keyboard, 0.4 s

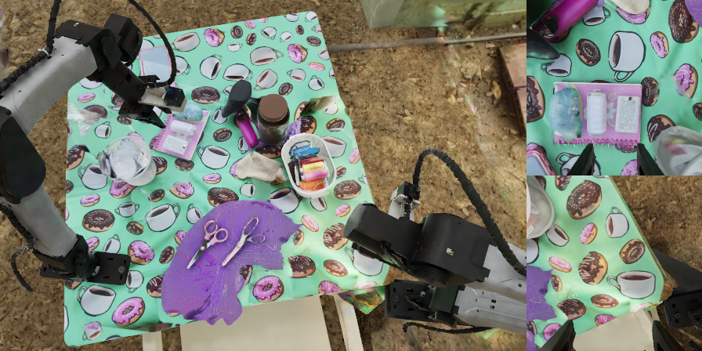R 214 671 97, -1 97 23, 92 10 -38, 67. L -240 699 388, 40 91 -13, -27 -3 -96, 37. Camera 810, -1 94 33, 100 1 0

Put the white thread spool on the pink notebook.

-
